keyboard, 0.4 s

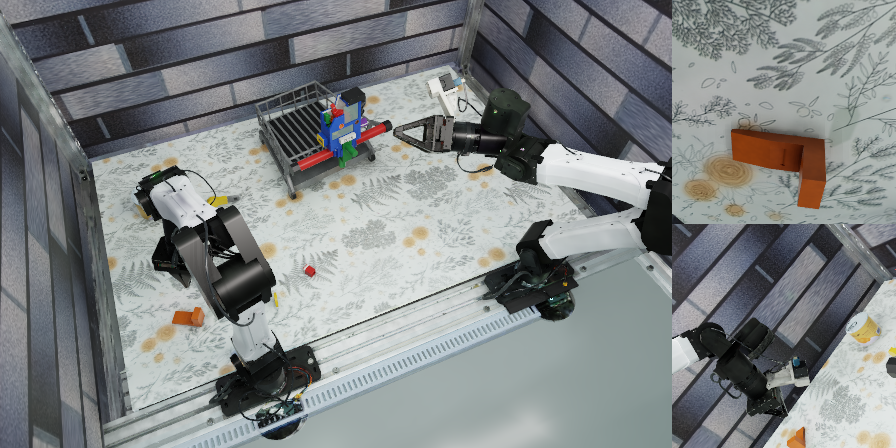R 122 643 686, -100 -3 9, 4 74 67, 38. L -300 856 483, -12 97 -20, 99 11 -6, 0. Camera 955, 0 81 59, 100 0 0

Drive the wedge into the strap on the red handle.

R> a2 r7 s2 k5 j1 L> a1 f10 s3 k1 l2
